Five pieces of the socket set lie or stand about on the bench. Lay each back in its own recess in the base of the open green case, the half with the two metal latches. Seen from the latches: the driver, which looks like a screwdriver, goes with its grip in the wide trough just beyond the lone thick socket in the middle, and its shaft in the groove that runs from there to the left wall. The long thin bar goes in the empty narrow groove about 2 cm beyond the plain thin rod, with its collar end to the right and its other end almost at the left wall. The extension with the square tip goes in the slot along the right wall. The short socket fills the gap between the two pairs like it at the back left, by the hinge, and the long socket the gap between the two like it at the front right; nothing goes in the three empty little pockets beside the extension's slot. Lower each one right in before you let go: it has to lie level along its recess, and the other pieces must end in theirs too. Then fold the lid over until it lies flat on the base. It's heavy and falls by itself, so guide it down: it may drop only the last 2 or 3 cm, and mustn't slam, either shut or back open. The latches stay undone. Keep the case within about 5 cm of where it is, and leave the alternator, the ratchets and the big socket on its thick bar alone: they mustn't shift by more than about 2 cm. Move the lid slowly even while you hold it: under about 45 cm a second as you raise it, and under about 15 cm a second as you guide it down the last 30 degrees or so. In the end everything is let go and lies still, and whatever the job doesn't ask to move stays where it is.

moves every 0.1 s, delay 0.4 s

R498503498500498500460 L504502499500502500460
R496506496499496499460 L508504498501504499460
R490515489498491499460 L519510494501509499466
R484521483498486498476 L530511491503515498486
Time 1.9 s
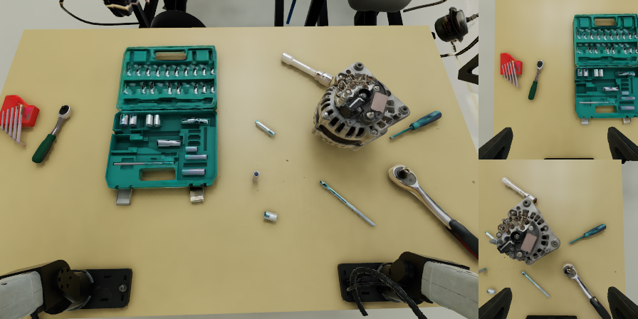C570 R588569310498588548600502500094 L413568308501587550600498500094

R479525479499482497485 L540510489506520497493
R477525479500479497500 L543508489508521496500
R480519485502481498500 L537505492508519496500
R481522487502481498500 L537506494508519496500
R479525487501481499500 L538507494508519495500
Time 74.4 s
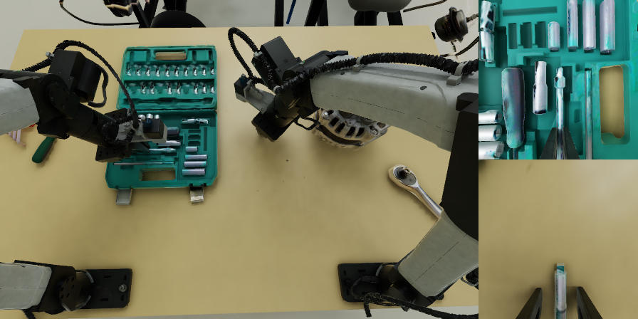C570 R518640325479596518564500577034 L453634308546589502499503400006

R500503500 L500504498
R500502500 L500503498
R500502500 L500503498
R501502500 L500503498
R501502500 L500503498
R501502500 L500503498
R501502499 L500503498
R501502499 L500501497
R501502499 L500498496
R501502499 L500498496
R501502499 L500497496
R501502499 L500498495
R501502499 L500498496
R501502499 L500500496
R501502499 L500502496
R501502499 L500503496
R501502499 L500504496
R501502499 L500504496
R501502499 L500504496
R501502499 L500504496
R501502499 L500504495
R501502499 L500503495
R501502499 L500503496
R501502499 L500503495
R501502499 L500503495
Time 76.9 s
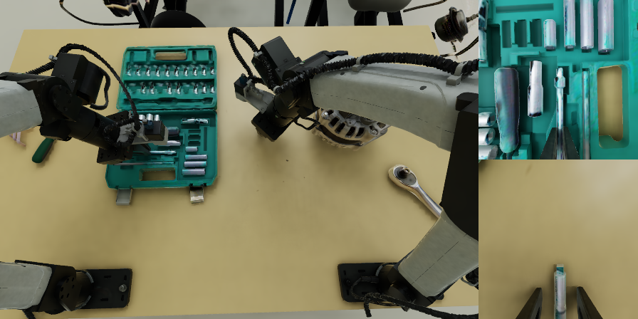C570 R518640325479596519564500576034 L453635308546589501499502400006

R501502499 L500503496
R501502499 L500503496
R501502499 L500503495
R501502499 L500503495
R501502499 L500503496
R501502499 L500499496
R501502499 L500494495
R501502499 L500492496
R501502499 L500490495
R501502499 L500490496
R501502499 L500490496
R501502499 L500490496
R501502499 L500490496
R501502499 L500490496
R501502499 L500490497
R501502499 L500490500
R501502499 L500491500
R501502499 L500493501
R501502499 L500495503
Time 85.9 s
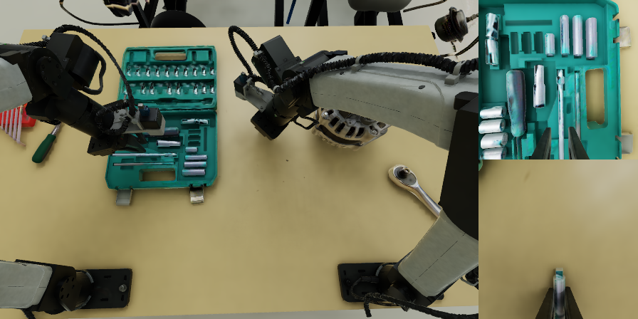C570 R518640326478596519566500575010 L453626309544589495498495400017

R482460496502510501500 L504472554517501493500
R476455495502511501500 L504473556517501492500
R469448495503513502500 L505474566518501492500
R476456495503510502500 L504474556517501493500
R477465491501512501500 L504474555517501493500
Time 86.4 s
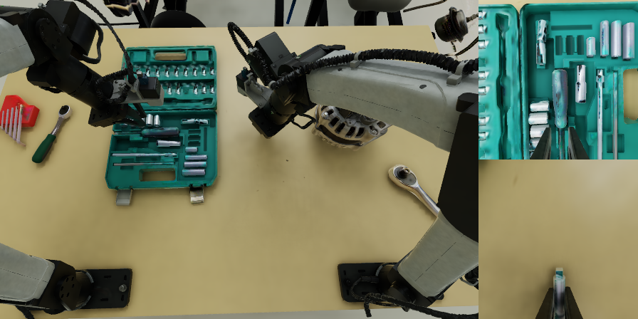C570 R518637325483597519575500566010 L452623322545589498499498400017

R478470489500514499500 L504474558518501492500
R471467489500516500500 L504475566519501492500
R474468490502512501500 L504476556517501493500
R475471490502513501500 L504477555517501493500
R476475490501515500500 L504477557518501493500
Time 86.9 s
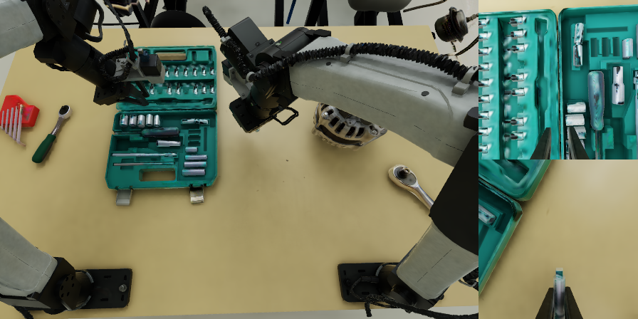C570 R508628324485596522583500556010 L453623336548588503499503400017

R470476491501517500500 L503479565519501492500
R477477490501513500500 L502479554518500493500
R479481488502514501500 L502481553517501493500
R481485489502515500500 L503481555518501493500
R478487491502515500500 L503481562520501493500
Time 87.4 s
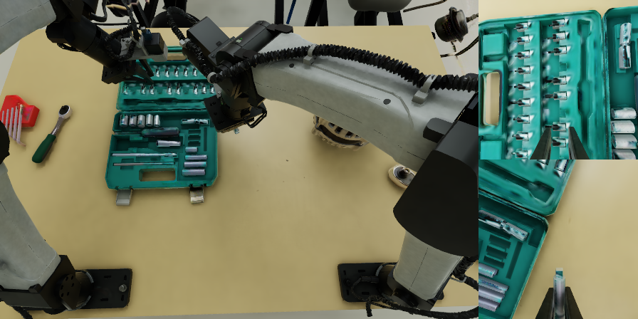C570 R496624322489596524591500541010 L453624352551586508500510400017

R479487492502513501500 L502482552518501493500
R487488492502512501500 L502482545516501493500
R493487495503512501500 L502480541516501494500
R495487498503511501500 L502478538516501494500
R494487498503509501500 L502478534515501495500
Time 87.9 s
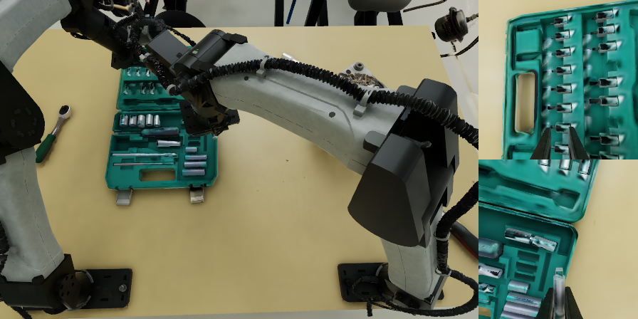C570 R486627320493596525597500526010 L454629366553584513501515401017

R494486497503507501500 L501477532515501495500
R494484497503505501500 L501477531515501495500
R494482498504504501500 L501476529514501495500
R494482498504504501500 L500476529514501495500
R495484498504504501500 L501477528515501495500
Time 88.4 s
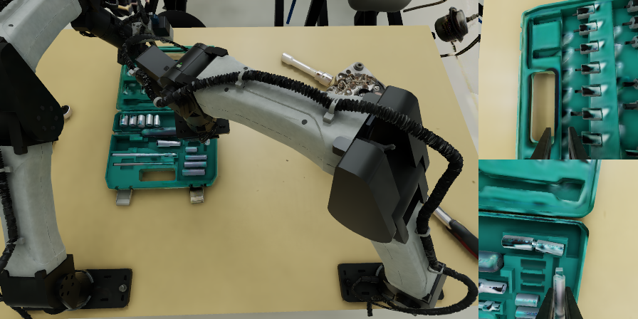C570 R484631319497597525599499513011 L454632373555582516501518402017

R495485498503504502500 L501478527514501495500
R496483499503503502500 L501478527515501495500
R496482499503502502500 L500478527515501496500
R496482499503500501500 L500478527515501496500
R496482499503500501500 L500478527515501496500
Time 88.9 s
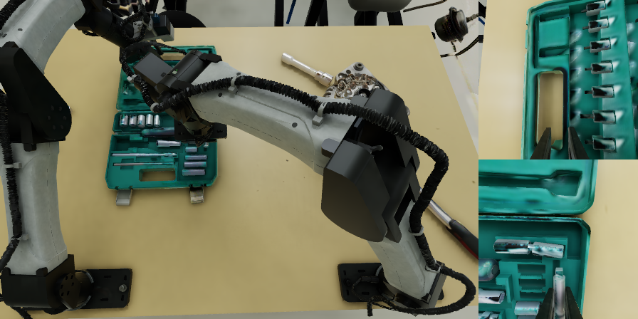C570 R483633318500597526600499506011 L454633375556582516501518402017

R495481499503499501500 L501478527515501496500
R495480499504499501500 L500478527516501497500
R496481499503499501500 L501479525515501497500
R499485498 L501479525515501498500
R501488498 L500480524514500498500
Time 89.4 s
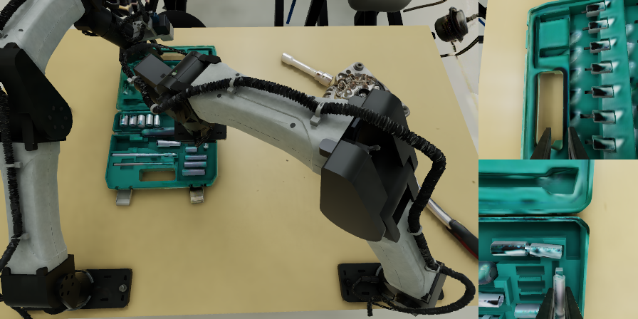C570 R483634318500597526600499503011 L454633375557581516502518402017

R502490500 L500487515509500499500
R501491500 L501494506504500499500
R499491501 L501497501
R498491501 L501498498
R498491502 L500499497
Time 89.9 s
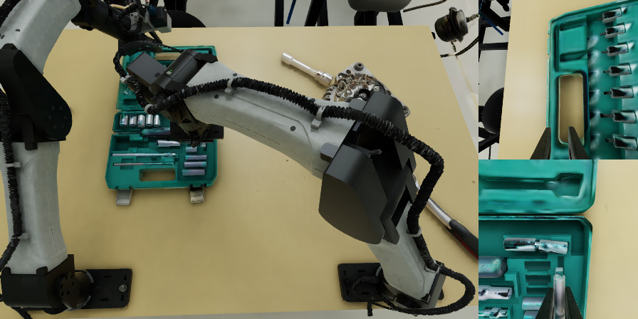C570 R482631318500596527600499504011 L454629381559577524502528404017

R499492501 L500500496
R499494501 L500500496
R499497500 L500499496
R500500500 L500496498
R500502500 L500494499
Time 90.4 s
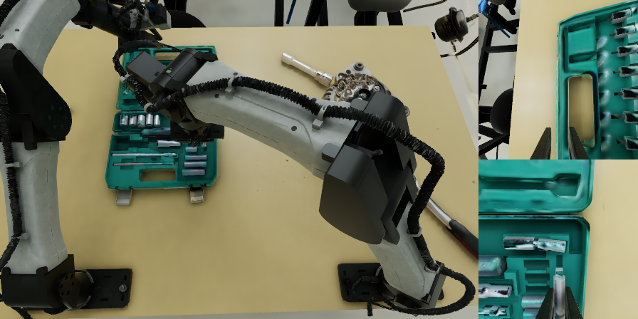C570 R482630318500596527600498504011 L454629383559576526502531405017

R500502500 L500493500
R500502500 L500493500
R500502500 L500493500
R500502500 L500493500
R500502500 L500494500
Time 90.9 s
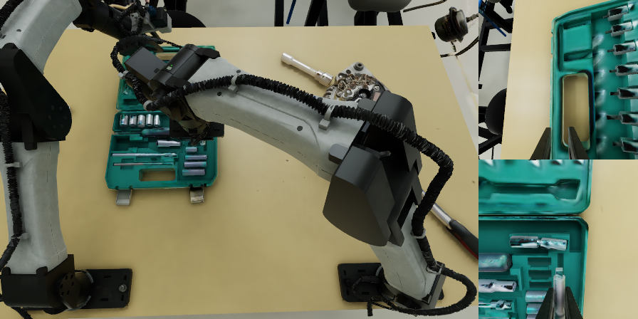C570 R482629318499596528600500504011 L454630382559577525502529404017

R500502500 L500497500
R500502500
R500502500
hold
R501503501 L502502500499500501517
R501505502 L503503501499500501517
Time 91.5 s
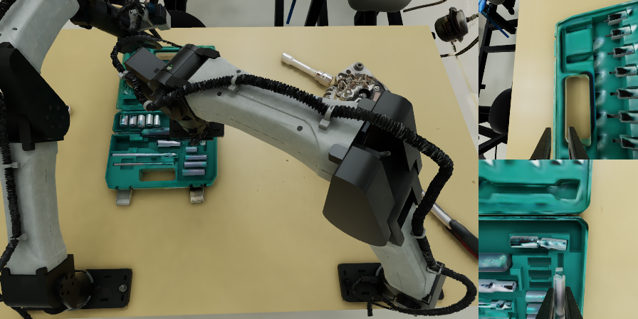C570 R482629318499596528600500504011 L454628382559576526502531405017

R502509503 L506505504500500501510
R502513503 L508508506
R501517502 L510515506
R502520501 L512522506
R501517503 L512524504
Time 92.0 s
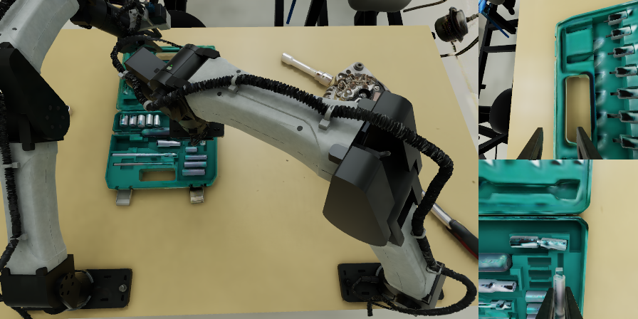C570 R482629318499596528600500504011 L454628382559576526502531405034

R500516503 L511528505
R499515503 L509531506
R500516503 L507534507498498501500
R500515503 L507537507497498501500
R501515503 L507540505496498501500
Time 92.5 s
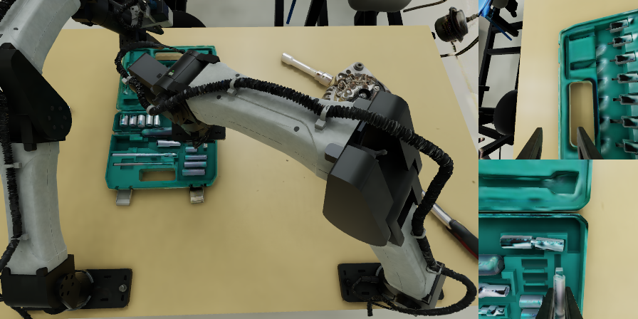C570 R483631318500596528600499504011 L456626383560576527501533406034

R501514503 L507540504496499501500
R501514502 L507541503495499502500
R501513502 L507543501494499502500
R501513502 L506542501494499502500
R501513502 L505538501495499502500
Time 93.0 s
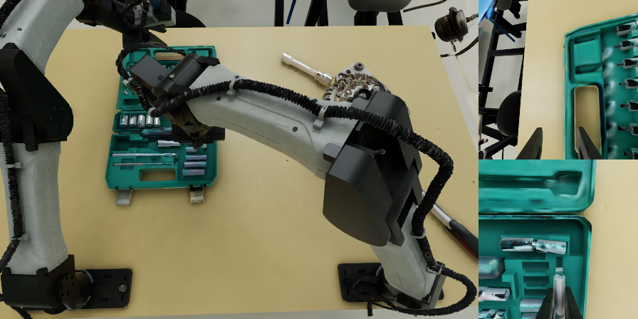C570 R482632318499596528600499504011 L457626384560574529502535406034

R501511502 L504535501495498502500
R501509502 L504534501495498502500
R501507501 L504535501495498502500
R501507499 L504535500495499502500
R501506498 L503533499495499501500
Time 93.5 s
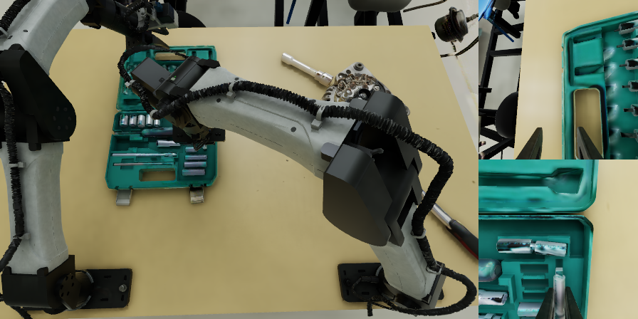C570 R482634318499596528600500504010 L458628385560574529501535406034

R500505498 L501526498495499501500
R501505498 L500513499
R500504499
R500503499
hold
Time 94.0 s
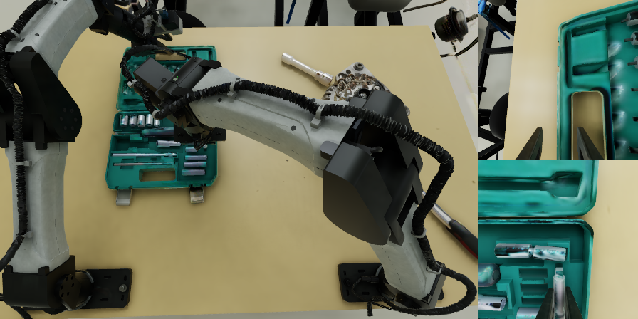C570 R482634319499596529600500504010 L459635385559576527502532405034

hold
hold
hold
hold
hold
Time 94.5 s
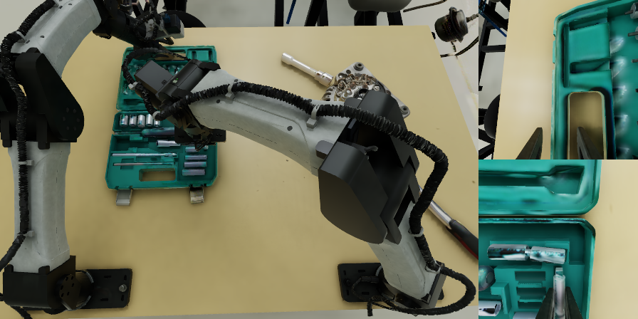C570 R483636319500596528600499504010 L459637385559576527503531405034

hold
R500499499500501500514 L499499499500500500495
R500499500500501500512 L500499499500500500495
R499499500500501500508 L500499499500501500494
L500499499500501500494
